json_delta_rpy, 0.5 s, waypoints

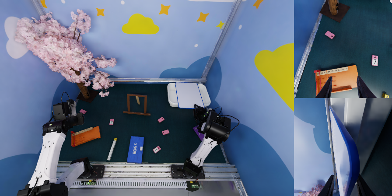R 438 -443 75, 96 16 -23, -23 -2 -97, 34. L 263 362 210, 64 13 -76, 19 -98 0, 40. Camera -135 -51 894, 63 -1 -78, 0 -100 1

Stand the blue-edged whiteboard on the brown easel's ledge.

{"right": {"position": {"x": 1.9, "y": 0.5, "z": -0.2}, "rotation": {"roll": -0.2, "pitch": 0.0, "yaw": -0.3}, "grip": 0.37}, "left": {"position": {"x": 0.0, "y": 0.0, "z": -0.1}, "rotation": {"roll": 0.1, "pitch": 0.0, "yaw": 0.1}, "grip": 0.43}}
